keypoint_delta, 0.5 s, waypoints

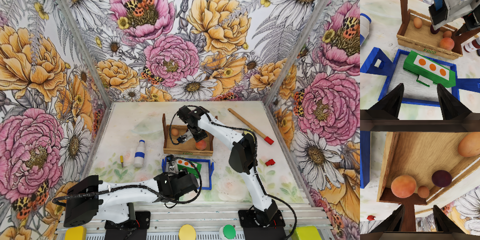R 104 781 526, 20 93 30, -46 -17 87, 57. L -7 779 312, 12 67 74, 96 -28 10, 63. Camera 889, 0 78 63, 100 0 0

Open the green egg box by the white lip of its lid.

R512522546516491497488515468 L499535478528456507535423559
